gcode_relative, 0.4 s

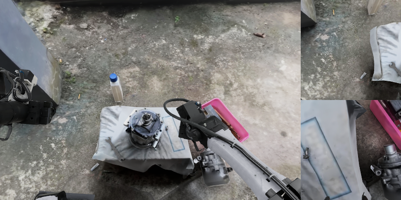R 309 -165 349, 35 -5 -93, -11 -99 1, 30. L 274 355 549, 49 1 -87, -1 -100 -2, 92. Camera 37 -3 1085, 49 1 -87, 6 -100 2

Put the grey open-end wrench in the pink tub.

T1 G91 G1 X-44.6 Y93.4 Z33.2 A-0.9 B1.6 C12.1 S31.0
